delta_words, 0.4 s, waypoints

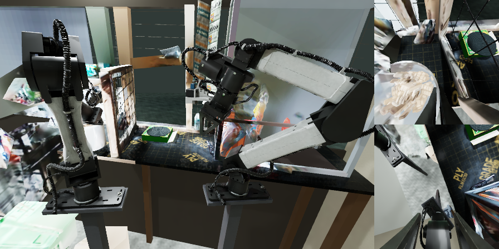R 74 207 496, -32 93 17, 48 0 88, 60. L -371 286 695, 17 70 69, 98 -3 -22, 6. Camera 407, 2 37 93, 100 -5 0

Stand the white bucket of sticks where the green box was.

R right 0 tipaway 0 open 1 L right 12 up 18 near 75 tipnear 7 ccw 3 tipright 4 close 6
